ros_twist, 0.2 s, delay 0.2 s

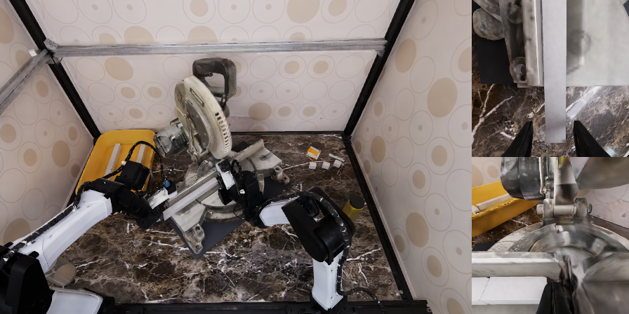R 413 -7 108, 73 59 -34, 63 -78 -1, 0. L 269 188 120, 21 -24 -95, -77 -63 -1, 44. Camera -129 -65 882, 64 0 -77, -1 -100 -1

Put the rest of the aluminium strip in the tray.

right_twist: {linear: {x: 0.000, y: 0.000, z: 0.000}, angular: {x: 0.00, y: 0.00, z: 0.00}}
right_gripper: {position: 0.000}
left_twist: {linear: {x: -0.001, y: -0.001, z: 0.002}, angular: {x: 0.00, y: 0.00, z: 0.00}}
left_gripper: {position: 0.044}
